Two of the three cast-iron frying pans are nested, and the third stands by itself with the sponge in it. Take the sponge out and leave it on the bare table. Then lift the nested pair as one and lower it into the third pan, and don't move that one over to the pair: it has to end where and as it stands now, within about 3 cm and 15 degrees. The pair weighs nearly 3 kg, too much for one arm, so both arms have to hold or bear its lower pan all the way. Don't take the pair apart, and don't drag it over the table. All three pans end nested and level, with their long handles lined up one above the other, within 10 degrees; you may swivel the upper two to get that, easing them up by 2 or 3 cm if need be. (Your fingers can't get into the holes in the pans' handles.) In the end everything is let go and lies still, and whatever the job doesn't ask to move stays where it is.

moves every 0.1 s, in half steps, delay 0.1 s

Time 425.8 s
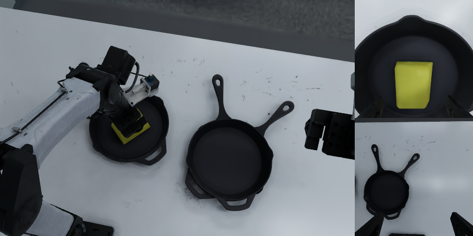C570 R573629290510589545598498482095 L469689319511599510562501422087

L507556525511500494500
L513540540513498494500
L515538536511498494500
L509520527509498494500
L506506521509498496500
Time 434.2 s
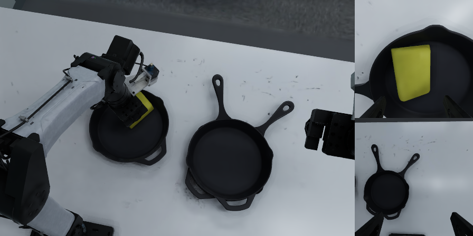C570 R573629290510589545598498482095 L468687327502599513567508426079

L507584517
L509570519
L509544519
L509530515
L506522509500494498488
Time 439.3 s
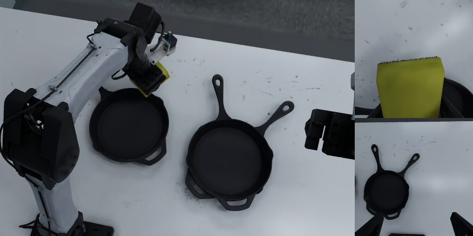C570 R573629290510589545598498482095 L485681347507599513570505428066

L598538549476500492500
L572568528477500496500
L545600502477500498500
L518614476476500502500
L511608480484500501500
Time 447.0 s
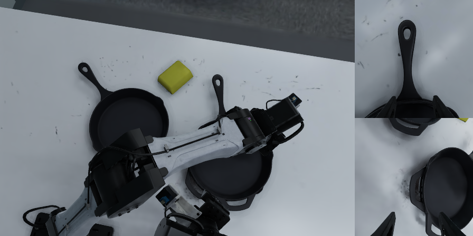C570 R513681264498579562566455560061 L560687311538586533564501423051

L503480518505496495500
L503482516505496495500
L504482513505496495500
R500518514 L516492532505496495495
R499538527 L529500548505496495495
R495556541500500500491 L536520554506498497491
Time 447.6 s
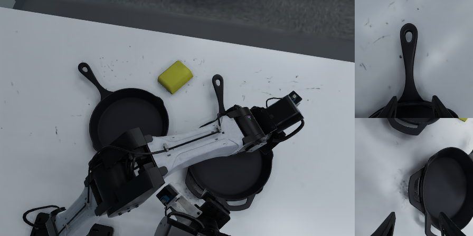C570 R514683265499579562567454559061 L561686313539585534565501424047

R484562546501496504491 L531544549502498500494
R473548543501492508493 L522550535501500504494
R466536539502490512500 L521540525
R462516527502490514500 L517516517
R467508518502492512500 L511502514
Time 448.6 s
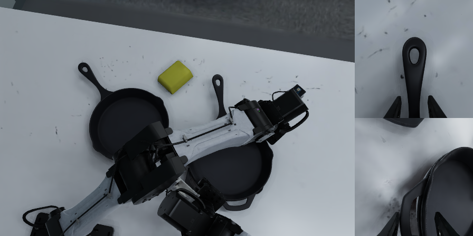C570 R514695275501578563566452558051 L567694320539585535566501425037

R487500496497496507500 L504496509
R489500496497498507500 L504496509
R489500496497498507500 L504496509
R489500496497498507500 L501496508
R489500496497498507500 L501496508
R489500496497498505500 L501498508
R489500496497498505500 L503498508
R491500497 L503498508
R494498499 L503498506
R494498499 L501500506
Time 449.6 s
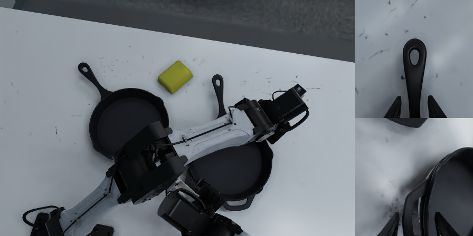C570 R513695274500578562565453559051 L567694321539585536566501425037

R494498499 L501500506
R494498499 L501500506
R494498499 L501500506
R494498499 L501500506
R494498501 L501500506
R496498501 L501500506
R496496501 L501500506
R496496503 L501500506
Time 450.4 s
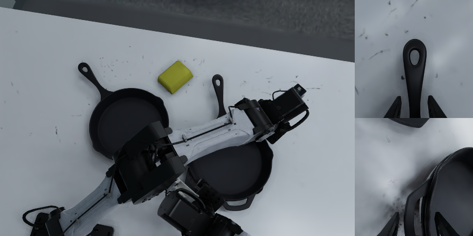C570 R513695274499579562565454560051 L567693321539585536566502425037

R496496503 L503500504
R496496503
R496496501
R496496503
R496496503
R496496503 L499506496
R496496503 L497512492
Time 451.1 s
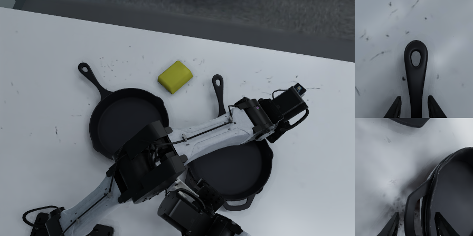C570 R513695274499579561565454560051 L567694321539585536566502425037

R496496503502500502460 L497512492500500498463
R496496503502500502460 L494512491500500500463
R496496503502500502468 L495506493500500502485
R498496502502500502469 L493506493500500502485
R498496502502500502469 L493506493500500502485
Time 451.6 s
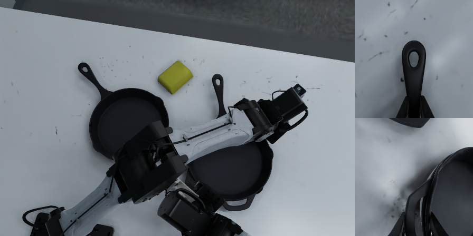C570 R513695274499579561566454560033 L568694321540584536566501425016

R498496502502500502469 L493506493
R489476520511504506490 L509462506510500490490
R482456536523508512490 L528416519518500476490
R477436551531510517490 L542370529526498465490
R471414564542514521490 L553324537534498453490
R468388571547516524490 L556284541540498448490
R465360575552516527490 L559244544542496442490
R464324573550514528490 L547212546542494442490
R462290572552510529490 L533178551542490442490
R444274573554494529490 L488166581545474443490
R433274571558478528490 L445162613548458441490
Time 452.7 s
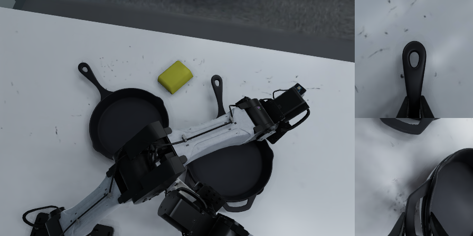C570 R512687273495580560566458562033 L566690320538586534567500426016

R419292569558462528490 L399186638551440442490
R408310565556450531490 L364220648549430446490
R404326564553444533490 L345256646548424453490
R406334564551442536490 L344274638549424455490
R410338567553442533490 L340282628551426456490
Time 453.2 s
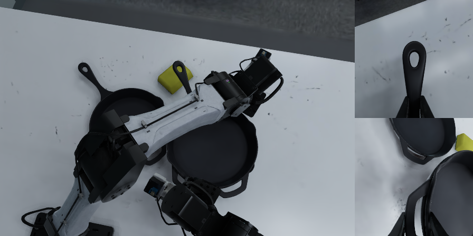C570 R504677274474578557541455580033 L539679337525585547588501453016

R411336571555438533490 L335282623556424460490
R410338575555436533490 L324282619559422465490
R409340581557432533490 L316286616561422469490
R407348584555430533490 L308294606563422475490
R407356584553428533490 L300306597563420479490
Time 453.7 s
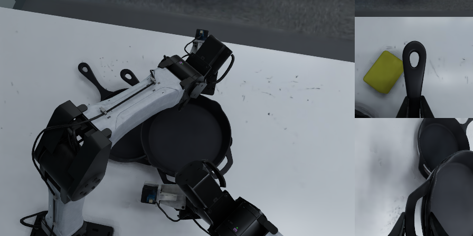C570 R498676276454578542506456589033 L506677348505585552600500491016

R409364583551426534490 L298314585562420483490
R411370583548426532490 L296320575563420487490
R413374583544424533490 L294326563561420491490
R415378580541422533490 L292330551560420495490
R416384578537424534490 L294338539559420502490
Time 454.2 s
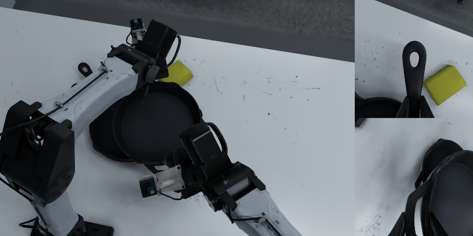C570 R492675284442578522471455585033 L471677354485585550595500530016

R418392574533424535490 L300346528556422506490
R421410567529432536490 L318370518554428509490
R425428560525436536490 L336392513551432511490
R435450544520454535490 L383418517549450514490
R445464532519468535490 L428434527549464514490
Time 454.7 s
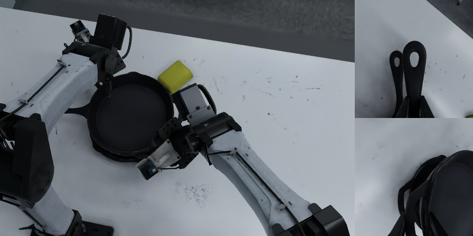C570 R485679294437578500444455570033 L442680352467585542579501561016

R452462525519480535490 L458430536549476514490
R454458527519486535490 L468424546550480516490
R456464526516490534490 L474432547545484514490
R460474525514492530490 L478444545541486515490
R469480518510492523490 L481458532531488513490
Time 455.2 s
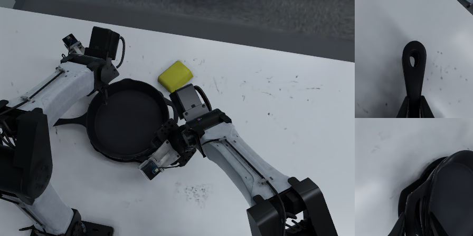C570 R485687294438578498441455567033 L440689350466585540576500564016

R476484512507494515490 L483468519522490510490
R485488507504496509490 L487472506514492510490
R494498499499498504490 L490490492503494508490
R499502496496500501490 L491500485499496506490
R503508493496500499490 L492508479495496505490
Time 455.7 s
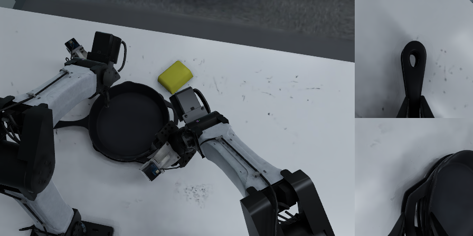C570 R486690294439579498440455566033 L439691350466585540576500565016

R503508493 L492508479497496505490
R503508493 L492506479497496505490
R503508493 L492506479497496505490
R503506493 L492508479497496505490
R503506493 L494508479497496505490
R503506493 L492508479497496505490
R503506493 L492508479497496505490
R503506493 L492508479497496505490
R501506494 L492508479497496505490
R501506494 L492508479497496505490
R501506494 L492508479497496505490
R501506494 L492508479497496505490
R501506494 L492508479497496505490
R503506493 L492508479497496505490
R501506494 L492508479497496505490
R501506494 L492508479497496505490
R501506494 L492508479497496505490
R503506493 L492508479497496505490
R503506493 L492508479497496505490
R501506494 L492508479497496505490
R501506494 L492508479497496505490
R503506493 L492506479497496505490
R503506495 L492508479497496505490
R503506493 L492508479497496505490
R501506494 L492508479497496505490
R501506494496500499522 L492508479497496505537
R501506494496500499522 L492508479497496505537
R503506493496500499520 L492506479497496505528
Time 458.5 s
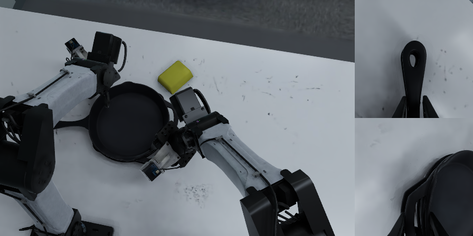C570 R486690295438578498441455566043 L439691350465585540576501565037

R505508493 L493504483497496505500
R503504493 L496498491
R503502495 L499496492
R503502495 L499496492
R513488496 L499474492
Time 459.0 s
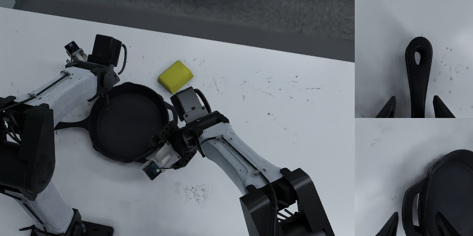C570 R486691294439579497441456567053 L439692349464585539575502566052

R524472498 L499452492
R542440497500500500506 L494426477497486492500
R555408502502502502506 L490400467495474485500
R561374501507508503508 L482412446493458475500
R560360493509514504505 L479440427488450468500
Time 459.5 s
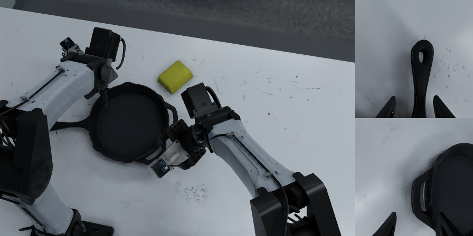C570 R493686295440580497442459571060 L438685347464587535571501570052

R549382481505514503506 L471478408479442463500
R540408475500514502500 L474492401477440460500
R521444480496508501500 L481488406478440457500
R510466486 L486480411482440456500
R503476493 L486478411484438456495
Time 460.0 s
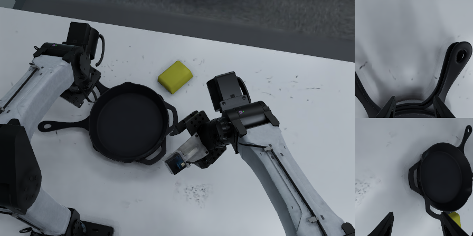C570 R502669293440580504448457574066 L432682333474595515543497590052

R500476500 L488482411482438456495
R500476502505502503500 L492492408482440458495
R499476504507500503500 L495504405480444459500
R499476504507500503500 L501528416481456465495
R499476504507500503500 L507546436485466470500
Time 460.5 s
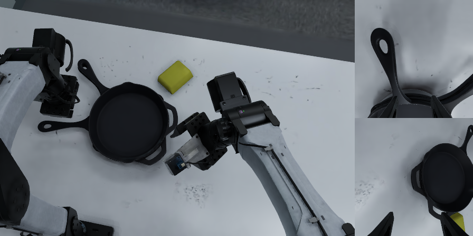C570 R502670292440580503448459575066 L427682320494600502507498600045

R499476504507500503500 L513554457490480479495
R499476504507500503500 L513552479496488487500
R499476504507500503500 L511526494501492492500
R499476504507500503500 L508506499499494494500
R499480504505500503500 L505498495499496496500
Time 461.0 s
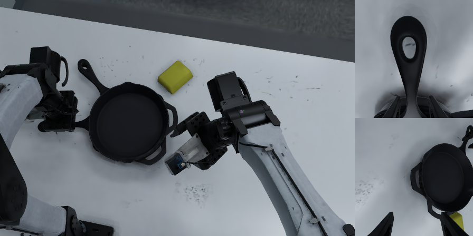C570 R502668293440580503449458575066 L428691314503600498496503600039

R500488502 L504496491497496496500
R500496500 L504496489497496496500
L504496489495496497500
L504496487495498497500
L506496487495498497500
L506496487495498497500
L504496487495498497500
L504496487495498497500
L504496487495498497500
L506496487495498497500
L504496487495498497500
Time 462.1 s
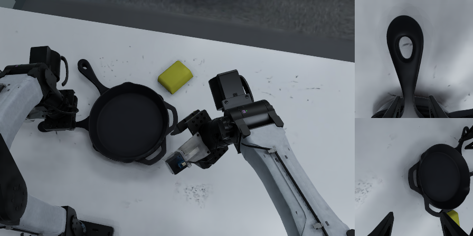C570 R502667293439579505449457575066 L428691315503600499495502600039

L504496487495498497500
L504496487495498497500
L504496487495498497500
L504496487495498497500
L504496489
L503496491
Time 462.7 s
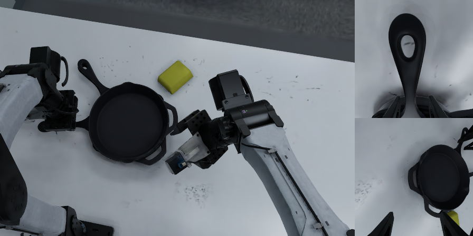C570 R502667293439579504449457575066 L428691314504600498495503600039

L501496496
L500496498
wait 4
L498502498507498493500
L496508499514498487500
L496508499514500489461
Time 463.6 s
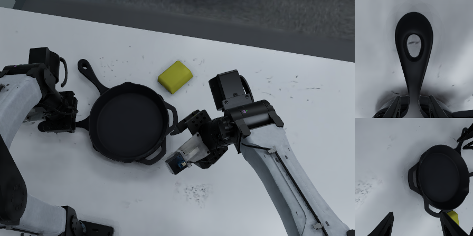C570 R502667293439579504449457575066 L428691313506600497493504600039

L501504504513504494461
L505502503508506497484
L504502501504504497485
L504502501504504497485
L504502501504504499485
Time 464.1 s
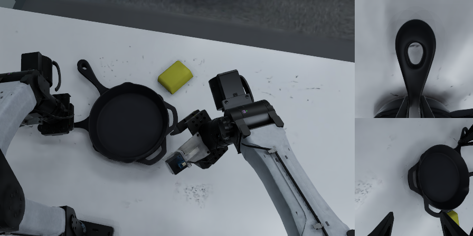C570 R502667293439579504449457575066 L427692313509600501492499600016

L504480513509504503490
L505458526516504507490
L507442525517504513490
L507428525516504520490
L507436537515518518490
L507450550514530512490
L507462564513542506490
L511470575509550504490
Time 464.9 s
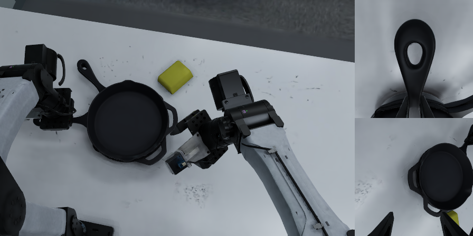C570 R502667293439579504449457575066 L427685316500600503499497600016

L517476584509560503490
L521474594511566502490
L530472600513572502490
L536470601514574501490
L544470600514576501490
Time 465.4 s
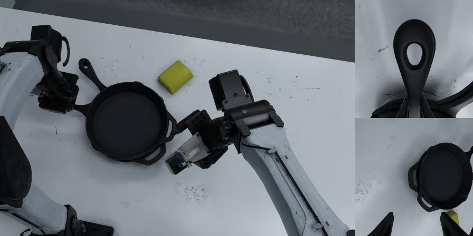C570 R502667293439579504449457575066 L428685328499600498527502596016

L554474598514580500490
L561474591512582500490
L566476584512582500490
L568476571510578498490
L567478559508574499490
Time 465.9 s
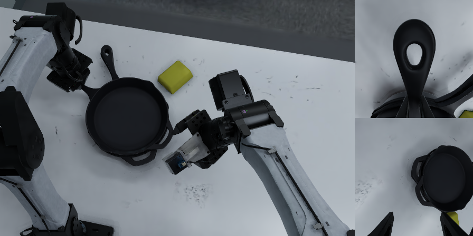C570 R502667293439579504449457575066 L433684342498600500555501584016

L559492544503564495490
L550504532497556492490
L537520516492544489490
L529532505486534488490
L525538493486526490490
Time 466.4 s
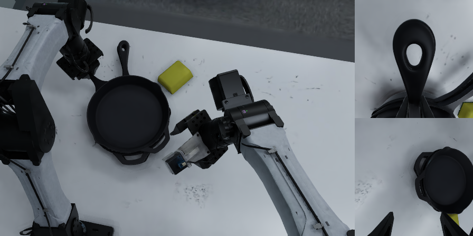C570 R502667293439579504449457575066 L438685349500600500571500571016

L520544486484520493490
L520540484485518497523
L520538484487518496523
L520534486487518498519
L517522493494514499500
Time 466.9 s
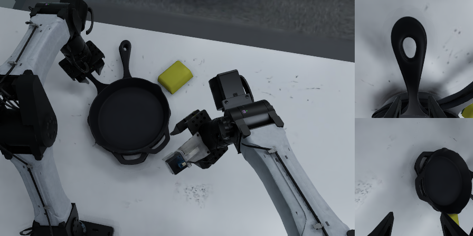C570 R502667293439579504449457575066 L439688349504600495574501568038

L513518496496510499500
L514518498496510499500
L512496498496508501505
L510474498496508501505
L509434503498508500512
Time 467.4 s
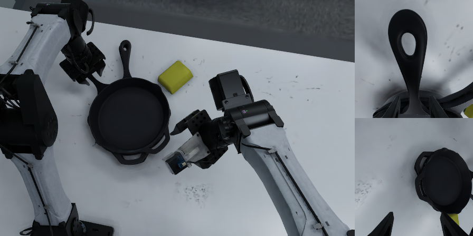C570 R502667293439579504449457575066 L440687348504600493575502566043

L507406505498508500510
L506408499496508501510
L506428489490508500505
L504476479486508500500
L504506479484508501500
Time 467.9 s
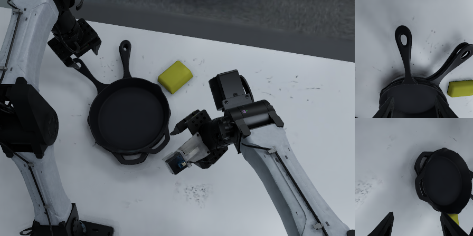C570 R502667293439579504449457575066 L440667351504600499575497566056

L505520481486508500500
L507520493490508500500
L506520499494506499500
L507518503496506501500
L507516505498506500500
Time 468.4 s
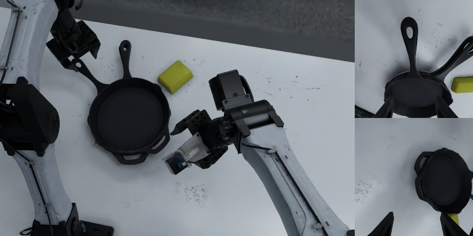C570 R502667293439579504449457575066 L440667348504600493575501566057

L507516505498506500500
L507516505498506500500
L507516505498506500500
L507516505498506500500
L505516505498506500500
L505516505498506500500
L505514505498506500500
L505514505
L505514505
L505512505
L505512505
L505512505
L505512505
L505512505
L505510505
L505506503
L505500503
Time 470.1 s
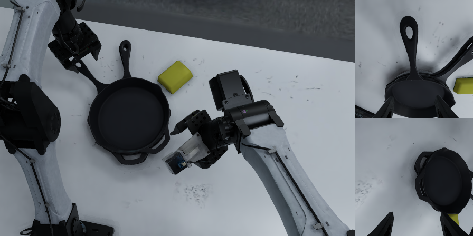C570 R502667293439579504449457575066 L440669348504600491577503564057

L503498504
L503498504
L503498504
R492516510505494495500 L502508502509496504500
R483530517510488490500 L502518500516494509500
R467560532519480482490 L499534496530488519492
R453588545526472475490 L497528505549482526492
